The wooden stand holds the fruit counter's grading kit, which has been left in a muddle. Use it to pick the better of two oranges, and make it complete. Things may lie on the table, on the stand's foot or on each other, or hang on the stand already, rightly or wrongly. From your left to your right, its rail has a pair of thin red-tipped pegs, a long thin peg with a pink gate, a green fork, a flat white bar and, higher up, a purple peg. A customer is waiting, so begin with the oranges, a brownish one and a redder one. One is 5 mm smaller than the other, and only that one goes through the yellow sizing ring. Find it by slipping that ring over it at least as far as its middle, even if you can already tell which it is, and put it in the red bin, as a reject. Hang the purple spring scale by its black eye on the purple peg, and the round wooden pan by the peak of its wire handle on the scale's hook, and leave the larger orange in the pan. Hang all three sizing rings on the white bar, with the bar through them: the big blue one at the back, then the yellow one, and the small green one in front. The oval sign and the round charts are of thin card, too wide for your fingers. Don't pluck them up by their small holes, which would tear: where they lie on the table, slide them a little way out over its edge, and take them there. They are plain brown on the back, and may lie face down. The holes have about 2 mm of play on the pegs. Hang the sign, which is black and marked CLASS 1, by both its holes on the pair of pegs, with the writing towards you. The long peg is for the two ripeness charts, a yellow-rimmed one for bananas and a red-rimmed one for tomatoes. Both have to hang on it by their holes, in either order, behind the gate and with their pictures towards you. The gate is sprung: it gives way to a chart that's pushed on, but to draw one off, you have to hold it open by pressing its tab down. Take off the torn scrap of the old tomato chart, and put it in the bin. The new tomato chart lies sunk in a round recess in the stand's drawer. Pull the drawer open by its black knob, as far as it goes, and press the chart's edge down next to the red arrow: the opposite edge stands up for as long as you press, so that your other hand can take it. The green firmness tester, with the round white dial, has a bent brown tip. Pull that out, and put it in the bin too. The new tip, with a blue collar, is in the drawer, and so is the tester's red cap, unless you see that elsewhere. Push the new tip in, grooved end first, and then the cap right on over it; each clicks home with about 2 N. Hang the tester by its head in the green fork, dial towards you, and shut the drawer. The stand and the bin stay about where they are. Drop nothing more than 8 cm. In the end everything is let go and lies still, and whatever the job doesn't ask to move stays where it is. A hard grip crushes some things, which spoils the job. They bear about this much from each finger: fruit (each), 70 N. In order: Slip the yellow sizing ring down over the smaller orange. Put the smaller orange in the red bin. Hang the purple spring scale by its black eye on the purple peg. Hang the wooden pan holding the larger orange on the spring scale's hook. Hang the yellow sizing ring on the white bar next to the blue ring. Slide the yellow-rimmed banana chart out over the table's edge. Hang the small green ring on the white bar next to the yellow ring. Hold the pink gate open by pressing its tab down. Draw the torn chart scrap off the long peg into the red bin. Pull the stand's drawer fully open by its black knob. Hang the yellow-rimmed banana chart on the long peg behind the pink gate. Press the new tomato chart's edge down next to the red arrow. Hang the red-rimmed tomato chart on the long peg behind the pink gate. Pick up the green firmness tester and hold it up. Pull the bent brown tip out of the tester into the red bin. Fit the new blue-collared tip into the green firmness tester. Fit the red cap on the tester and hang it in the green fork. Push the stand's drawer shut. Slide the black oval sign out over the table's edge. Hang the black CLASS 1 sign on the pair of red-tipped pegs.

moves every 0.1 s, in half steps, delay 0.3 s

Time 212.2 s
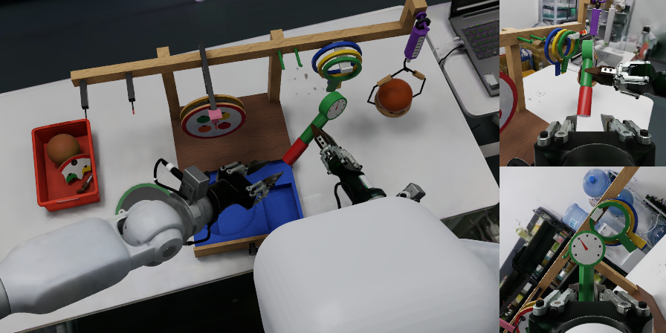C564 R532766403454508588554582521022e644721308 L514771382568544559570487430035e391704294

R513474477505504489490 L492552446499484504489
R502454499512506480490 L491550448501484502493
R489436518517508478490e494524492 L493552448499486502489e503550480
R484434529517508476490e488542492 L494550453499486502492e505550481
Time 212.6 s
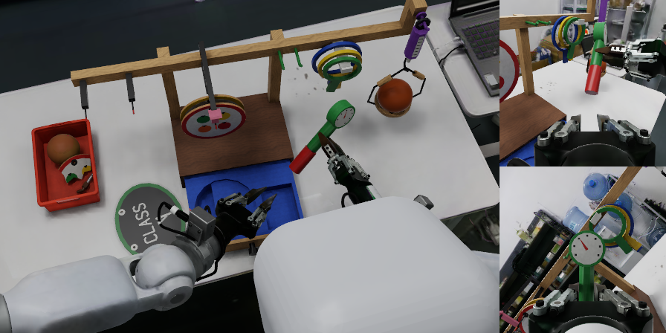C564 R535765398456508589556580521022e646721304 L511780373558544568578491439023e390711290

R485446523512508485490 L495534465500490500495
R489446524512508485490 L497534464499492502495
R484440529515508477490 L491538464501488502500
R487444525513508483490e479544502 L497536464498490499500
